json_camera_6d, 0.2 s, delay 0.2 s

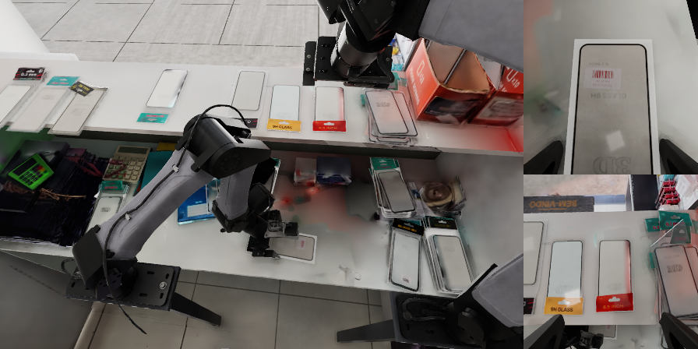R 144 -183 495, 10 -8 99, 99 8 -9, 91. L 51 202 807, 61 51 60, -18 83 -52, 91. Camera 804, -5 -54 -84
{"right": {"position": [0.144, -0.183, 0.495], "rotation": [0.075, -0.993, -0.087, 0.992, 0.083, -0.094], "gripper": 0.091}, "left": {"position": [0.051, 0.202, 0.807], "rotation": [0.770, -0.208, -0.603, -0.185, 0.832, -0.523], "gripper": 0.091}}

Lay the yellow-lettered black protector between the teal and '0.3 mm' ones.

{"right": {"position": [0.144, -0.183, 0.495], "rotation": [0.073, -0.994, -0.086, 0.992, 0.081, -0.094], "gripper": 0.092}, "left": {"position": [0.053, 0.201, 0.808], "rotation": [0.767, -0.200, -0.610, -0.193, 0.834, -0.516], "gripper": 0.092}}
